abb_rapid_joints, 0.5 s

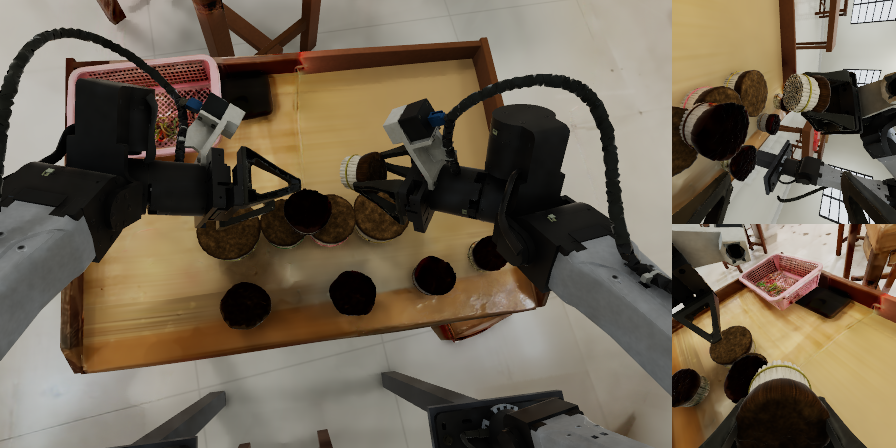R joints 10 86 47 -1 -44 -17, 353 -91 156, 42 78 -46, 81 -56 -20, 48. L joints -15 98 64 -23 63 -33, 327 30 171, 2 -92 -39, -5 -39 92, 80. Camera 159 21 636, 26 -12 -96, -10 -99 10
T_ROB_R: MoveAbsJ [9.5,86.0,46.9,-1.1,-44.4,-17.3], vmax, fine, tool0;
T_ROB_R: g_MoveTo 48.1;
T_ROB_L: MoveAbsJ [-14.6,98.4,64.3,-23.3,62.6,-32.7], vmax, fine, tool0;
T_ROB_L: g_MoveTo 80.3;

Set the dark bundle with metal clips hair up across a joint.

T_ROB_R: MoveAbsJ [15.4,89.0,59.2,-29.2,-29.0,-33.2], vmax, fine, tool0;
T_ROB_R: g_MoveTo 26.5;
T_ROB_L: MoveAbsJ [-18.6,89.8,62.2,-42.9,42.1,-7.5], vmax, fine, tool0;
T_ROB_L: g_MoveTo 81.5;
